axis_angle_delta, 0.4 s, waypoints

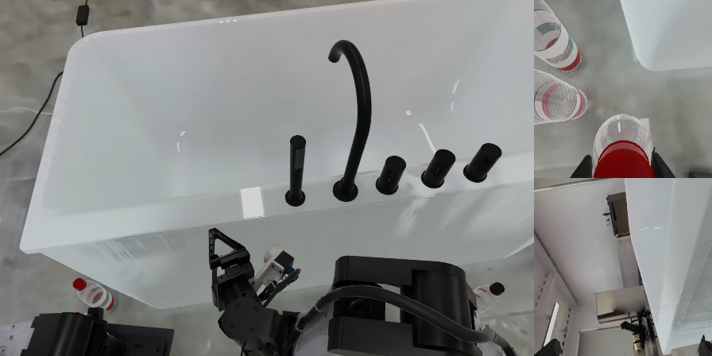R 179 134 658, 84 53 -10, -16 8 -98, 91. L 88 481 209, 59 7 -81, 13 -99 0, 38. Camera -84 -4 1285, 56 8 -83, 9 -100 -4

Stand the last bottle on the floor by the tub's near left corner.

right position: 0.0 0.0 0.0; gripper: 9.2
left rotation: -0.42 -0.74 -0.52 0.1; gripper: 7.4
